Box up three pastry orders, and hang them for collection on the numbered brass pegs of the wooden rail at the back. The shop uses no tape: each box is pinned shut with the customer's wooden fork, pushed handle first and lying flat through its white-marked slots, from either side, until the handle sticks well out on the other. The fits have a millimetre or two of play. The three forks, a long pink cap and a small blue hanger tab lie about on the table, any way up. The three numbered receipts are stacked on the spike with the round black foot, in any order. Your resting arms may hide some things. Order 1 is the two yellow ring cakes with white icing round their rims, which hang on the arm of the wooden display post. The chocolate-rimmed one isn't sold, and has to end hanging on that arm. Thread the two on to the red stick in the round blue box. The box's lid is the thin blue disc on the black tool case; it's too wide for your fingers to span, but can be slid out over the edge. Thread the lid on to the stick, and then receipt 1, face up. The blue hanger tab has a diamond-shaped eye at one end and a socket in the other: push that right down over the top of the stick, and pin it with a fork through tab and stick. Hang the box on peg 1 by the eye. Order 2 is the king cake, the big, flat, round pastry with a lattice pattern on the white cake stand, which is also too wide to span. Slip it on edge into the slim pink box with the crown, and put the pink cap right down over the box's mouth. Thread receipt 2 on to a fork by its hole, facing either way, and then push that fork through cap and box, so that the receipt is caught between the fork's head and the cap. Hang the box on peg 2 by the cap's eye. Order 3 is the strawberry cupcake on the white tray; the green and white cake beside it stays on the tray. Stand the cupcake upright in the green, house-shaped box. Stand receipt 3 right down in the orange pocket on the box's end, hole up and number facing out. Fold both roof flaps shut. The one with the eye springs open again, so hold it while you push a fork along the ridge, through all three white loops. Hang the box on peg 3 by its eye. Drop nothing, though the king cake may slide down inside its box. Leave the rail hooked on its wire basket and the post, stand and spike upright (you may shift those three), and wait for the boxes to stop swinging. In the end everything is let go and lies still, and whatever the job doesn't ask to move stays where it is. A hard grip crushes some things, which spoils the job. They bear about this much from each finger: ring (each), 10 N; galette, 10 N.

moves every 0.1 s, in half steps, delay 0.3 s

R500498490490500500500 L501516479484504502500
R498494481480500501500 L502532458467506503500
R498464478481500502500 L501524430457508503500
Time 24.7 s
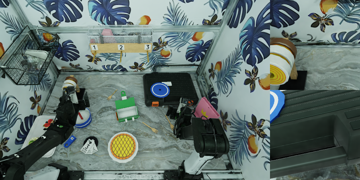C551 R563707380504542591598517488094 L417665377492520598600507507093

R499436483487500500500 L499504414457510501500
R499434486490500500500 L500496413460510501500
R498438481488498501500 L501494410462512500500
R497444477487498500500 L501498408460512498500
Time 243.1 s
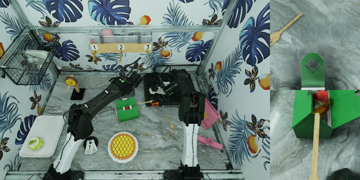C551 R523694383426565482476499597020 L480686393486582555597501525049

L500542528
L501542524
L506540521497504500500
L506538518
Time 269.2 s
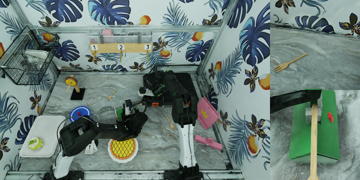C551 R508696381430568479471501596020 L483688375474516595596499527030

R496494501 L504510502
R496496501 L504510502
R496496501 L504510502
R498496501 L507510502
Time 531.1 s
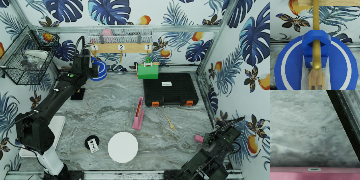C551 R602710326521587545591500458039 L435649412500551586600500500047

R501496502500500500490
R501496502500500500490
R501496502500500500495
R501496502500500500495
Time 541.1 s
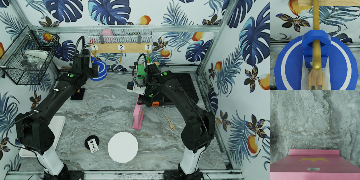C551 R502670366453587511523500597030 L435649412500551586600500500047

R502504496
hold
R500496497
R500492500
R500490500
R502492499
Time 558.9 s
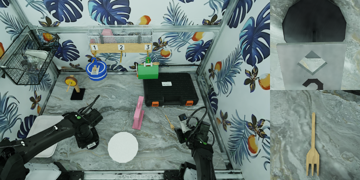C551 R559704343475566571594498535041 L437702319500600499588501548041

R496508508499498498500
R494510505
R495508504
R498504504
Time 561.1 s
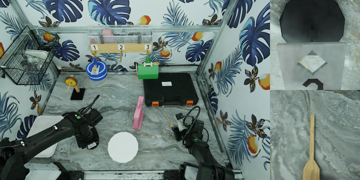C551 R556714349474567570593499536041 L438701319501600498588500548041

R496508518
R497510512503502500500
R497510510
R499508508500500500500
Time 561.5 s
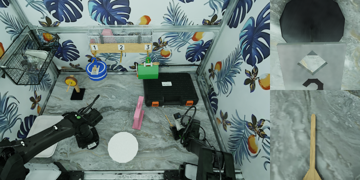C551 R555717352474566571593499536041 L438701319501600498588500548041

R499508506
R500508500
R499508498498500501500
R499506498
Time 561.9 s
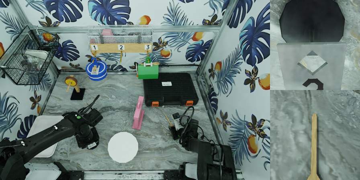C551 R554719352474567570593499536041 L438701319501600498588500548041

R500506497
R499506496
R499506496
R499506496
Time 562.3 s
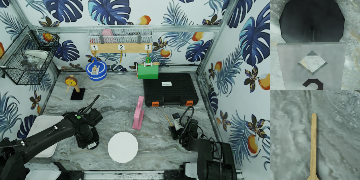C551 R554719353474566570593499536041 L438702319501600498588500548041

R499506496
R499506496
R499506496
R499506496
R499506496
R499506496
R501506494
R501506494
R499506496497500500491
R499506496497500500491
R502506496497500500482
R505504496498502497482
R505504496498502497484
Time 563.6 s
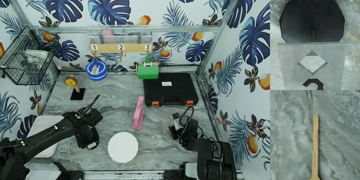C551 R554719353472566570593501537033 L438702319501600498588500548041

R506504498498502497490
R506504498498502497491
R506504498498502497491
R506504498
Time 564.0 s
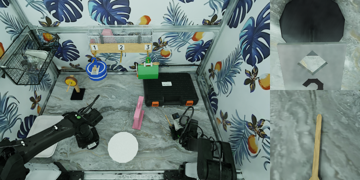C551 R553719352471565570593501537020 L438702319501600498588500548041

R506504498
R506504498
R506504498
R503504498
R503504498
R502504496
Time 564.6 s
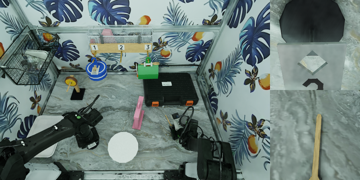C551 R553719353471566570593501538020 L438702319501600498588500548041

R503504498
hold
hold
hold
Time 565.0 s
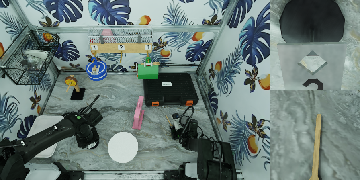C551 R554719353472566570593500537020 L438702319501600498588500548041

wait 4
R499494498 L504502505506512498490
R498486497494498499490 L509504511512524496490
R493470488490496503490 L519496518521536491490
R485456481486494508490 L527490522527544486490
R469430486494482512490 L529486518528542483490
R456408496505472516490 L531486516526540485490
R448392508515466519490 L528488513523538487490
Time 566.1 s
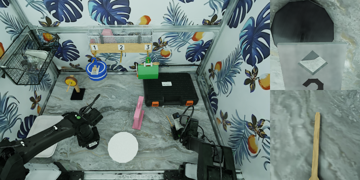C551 R556718350476572565594500534020 L440701322504600505593494537041

R442382513522460521490 L528490513521536488490
R437378514526456523490 L527488515520534487490
R434372516527454525490 L528488513522534485490
R444392516527462522490 L523490507516526488490
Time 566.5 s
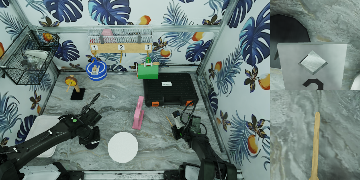C551 R553709347470575560591503542020 L443698325513598514597485520041

R440388514526460523490 L526490507517528486490
R437384511526458523490 L530488509518530484490
R434372514528454526490 L533486510519534482490
R436364522533454525490 L539482510522538480490
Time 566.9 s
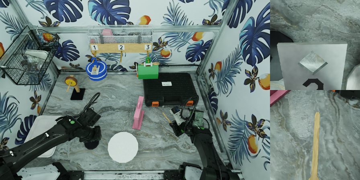C551 R548698347459572556584506554020 L446697327518596521598480506041

R438366521533456522490 L542478515527542479490
R445388518530464522490 L537482511522536480490
R444394513529464520490 L540478515524538479490
R444402506526462523490 L544476517527542476490
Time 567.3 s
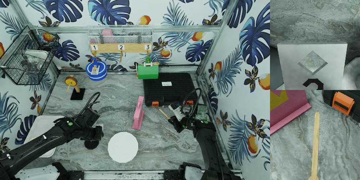C551 R544685349448567553575507565020 L449695329527593526596475488041

R439398510529458523490 L549472520530548474490
R439396513531456524490 L552466520535550473490
R438408508531454524490 L553466522535552473490
R437418504530454525490 L555468521535554473490
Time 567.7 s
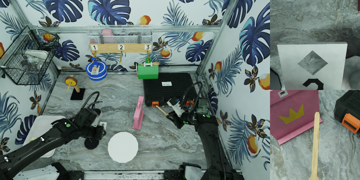C551 R540677349440564548567507574020 L453693332538588529591471470041

R434428501530452528490 L555462521536554471490
R430430499531448529490 L558458518538556470490
R426438500534444530490 L559452520539556469490
R423444500535442531490 L559448520539556469490
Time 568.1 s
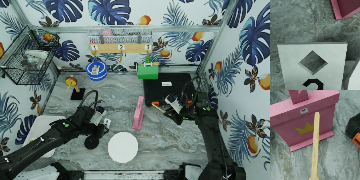C551 R535672350431560540554507584020 L457689335552579531579469448041

R422454498534440534490 L558448518539556469490
R423460497533440535490 L557448514539558469490
R423462497531440536490 L557446514542558469490
R423462497531442539490 L556440512544558468490
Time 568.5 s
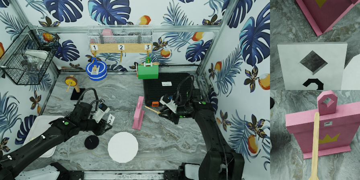C551 R527673349420555524533507594020 L463685339566569529563471428041

R424458507527454537490 L555436515544556468490
R427454517523466535490 L552434515544556468490
R444448519520480532490 L542442508536544471490
R451440521519488531490 L539446505535544473490
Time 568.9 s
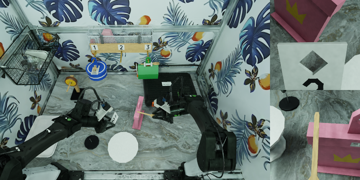C551 R518677348413550503506505600020 L468683342577560521542476413041

R452438520518492529490 L539448505535546473490
R456438519515494529490 L535454506529538475490
R461438515515494529490 L531456506527538476490
R470438514515494529490 L528458500525536477490
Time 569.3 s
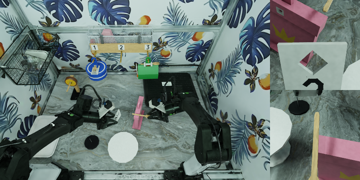C551 R512678348412548497498504600020 L472679345585551513524485404041

R470438511515494529490 L527458505525534477490
R472440510514494527490 L524464501522530480490
R473440511515494529490 L521466501519528482490
R476440511515494529490 L520466502516524482490
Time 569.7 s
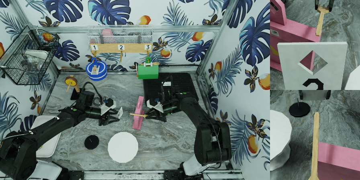C551 R511678348412548496498504600020 L475677348589545506511492401041

R476440511515494529490 L517470502513518484490
R476440511515494529490 L514476499507514487490
R477444510513494526490 L512478496506512488490
R481454505510496523490 L510476497506512488490
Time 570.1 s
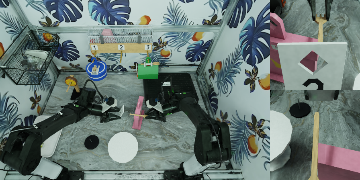C551 R510677348412547496497504600020 L477676350591542502504498400041

R487466500506496518490 L509478493506510488490
R492476496503498513490 L508478494506510488490
R495486494499498508490 L508480491504510489490
R499494496 L508480491504510489490
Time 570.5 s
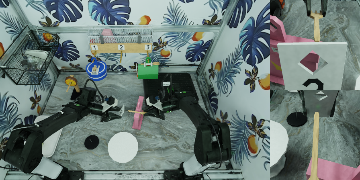C551 R508672350409540497496497600020 L477675350591541502502498400041

L508482494505508491490
R500504497 L505486496505506493490
R500504497 L503492498503504495490
R502504499 L502496499
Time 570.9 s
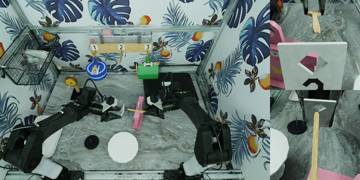C551 R507670350407536497495496600020 L478674349592539499500499400041

R502504499
R502504499
R502504499
L498504501
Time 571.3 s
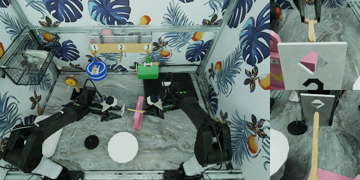C551 R507669349407536497495496600020 L479672349593536498498501400041

L498504501
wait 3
R498504504499504496490
R496504508498506491490
R491500505497508490490
R490496503499508488490
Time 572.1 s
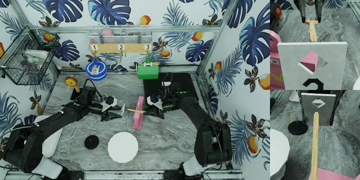C551 R507670349407536496495497600020 L479673349593536498498501400041

R487494503501508489490
R487494503501508489490
R488496501501506492490
R492496499502504493490
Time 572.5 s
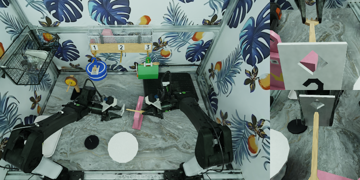C551 R505668349409541498497498600020 L479673349593536498498501400041

R496500501
R498502504
R499502506
R499502506
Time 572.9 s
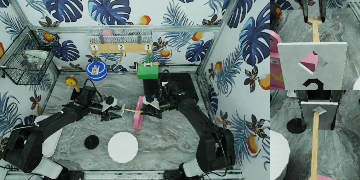C551 R503667348410543499498498600020 L479673349593536498498501400041

R499502506
R499502506
R498502504
hold
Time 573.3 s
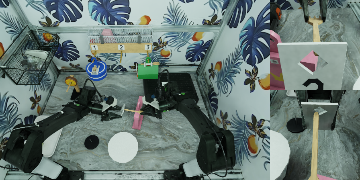C551 R504667348410544500498498600020 L478673349593536498498501400041

hold
hold
hold
hold
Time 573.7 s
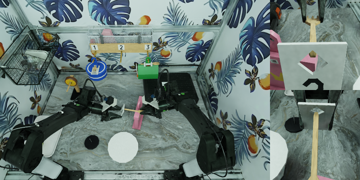C551 R503667349410544501499497600020 L478673349593536498498501400041

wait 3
R497498502
R494498505
R489496506
R485494507
R479490509500504500490
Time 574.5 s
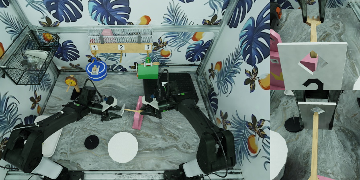C551 R503668349410544500499497600020 L478673349593536498498501400041

R474488513
R469486512
R467484510
R466482512
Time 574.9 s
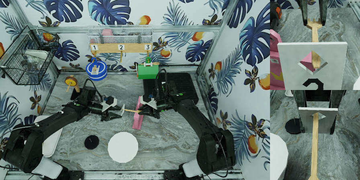C551 R500667348410545500499498600020 L478673349593536498498501400041

R466480512
R466480512
R467478510
R473478511
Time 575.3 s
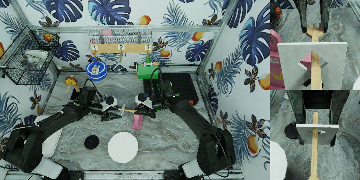C551 R495666348411545500499499600020 L478673349593536498498501400041

R476478509
R477480510
R477480510
R481480508
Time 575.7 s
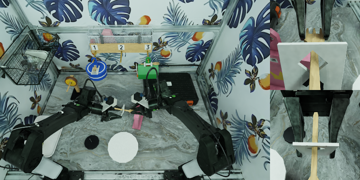C551 R491665348411545501500499600020 L478673349593537498498500400041

R482482506504498502490
R484484505504496502490
R487486506504496502490
R491488507
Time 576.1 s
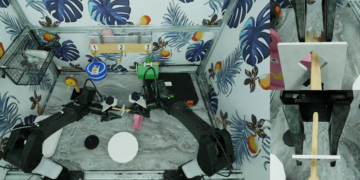C551 R488664348411545501500499600020 L478673349593537498498500400041

R493492508
R493492508
R495494507
R497498505
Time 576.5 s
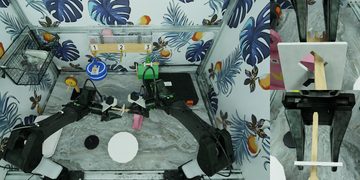C551 R487663348411545501499498600020 L478673349593536498498501400041

hold
hold
hold
hold
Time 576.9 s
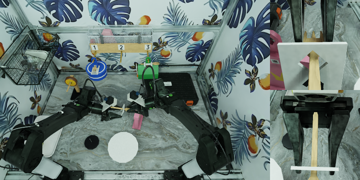C551 R487663349411545500499497600020 L479673349593536499498501400041

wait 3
L499502498498500501518
L499502498498500501518
L499500498498500501513
hold
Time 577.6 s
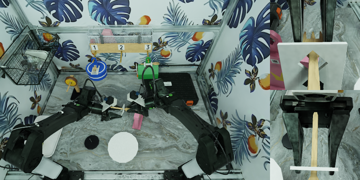C551 R487663349411545500499497600020 L478673349593536499498501400045

hold
hold
L485494491500504500500
L472492481498508501500
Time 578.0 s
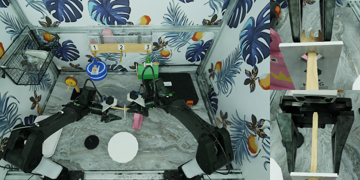C551 R487663349411545500499497600020 L478673349593537498498500400057

L451482483499508498500
L445466482502508496500
L455456485505508493500
L465448484508508491500
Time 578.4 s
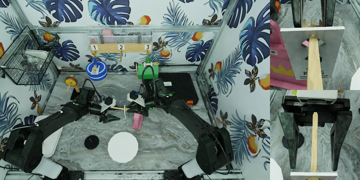C551 R487663349411545500499497600020 L474676349592540497499497400057

L473452485508510491500
L476456489505508491500
L484458490505508491500
L489462489505506491500
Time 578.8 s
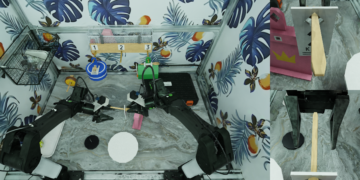C551 R487663349411545500499497600020 L466673349592540498499497400057

L490464490504506492500
L488464491507504492500
L491462495507504492500
L492464496507504492500
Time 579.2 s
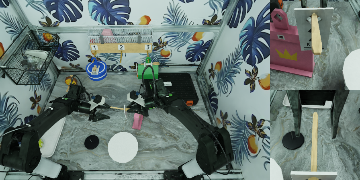C551 R487663349411545500499497600020 L463671349592539498499498400057

L494462499508504491500
L499464498505504491500
L502468496505504491500
L505470493504504492500
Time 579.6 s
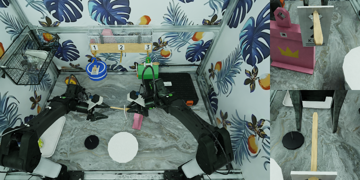C551 R487663349411545500499497600020 L461670350592539499500499400057

L506472495504504492500
L506472495504504492500
L505472493504504492500
L503474495504504492500
L503480495503504495500
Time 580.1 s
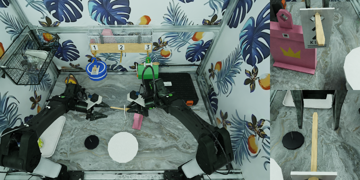C551 R487663349411545500499497600020 L460669350592539499499500400057

L502486496
L500494497
hold
hold
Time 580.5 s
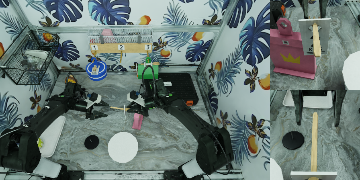C551 R487663349411545500499497600020 L461666350593536498498501400057

hold
hold
R519504475498498501490 L513498510499504498495
R536508451496496501490 L526494520498508497495
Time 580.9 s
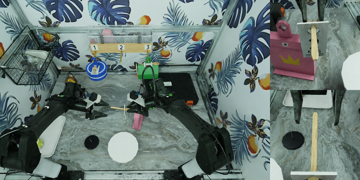C551 R487663349411545500499497600020 L461666350593535498497501400057

R539510446494496499490 L530494522496510495500
R550508435494496499490 L542504533491514495500
R558510431494496499490 L550512537488518494500
R568516421493496498490 L558510548488520494500
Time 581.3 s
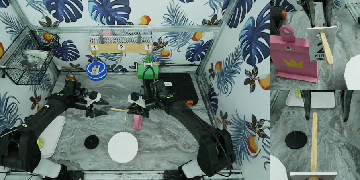C551 R489663345410544498497498600020 L463663352594534497496504400053

R554516432493496498490 L546512535489516496500
R552516431493494498490 L544512534489516496500
R557518427492494499490 L546514535489516496500
R566520420492496499490 L556514545489518496500
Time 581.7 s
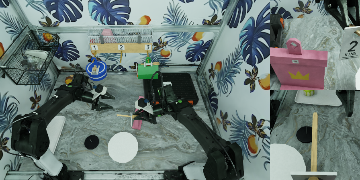C551 R497662336410544498496497600020 L470662360594531489487502401053

R552516431492496499490 L545522531488514497500
R559518443496498495490 L545528528492510499500
R571520454499500493490 L549530530496506498500
R579532484500508487490 L550532524
